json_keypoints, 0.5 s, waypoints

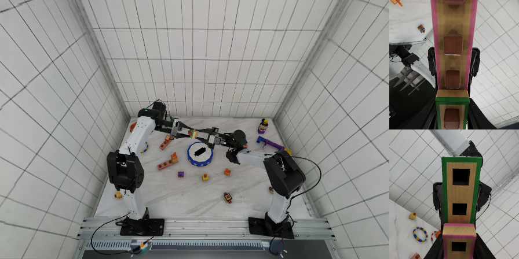R 337 48 312, 7 97 25, 69 -23 69, 31. L 341 80 319, -10 -97 -23, 69 -24 68, 31. Camera -129 61 893, 65 0 -76, 0 -100 0
{"right": {"points": [328.2, -67.6, 282.1, 319.6, 54.1, 294.8, 354.6, 42.3, 329.7]}, "left": {"points": [353.3, 195.6, 347.1, 358.8, 73.6, 336.2, 323.8, 85.6, 301.5]}}

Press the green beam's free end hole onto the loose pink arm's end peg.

{"right": {"points": [327.9, -71.0, 283.1, 329.7, 47.3, 305.5, 343.5, 42.8, 319.3]}, "left": {"points": [352.9, 205.6, 349.3, 368.9, 81.0, 346.8, 317.3, 97.8, 295.3]}}
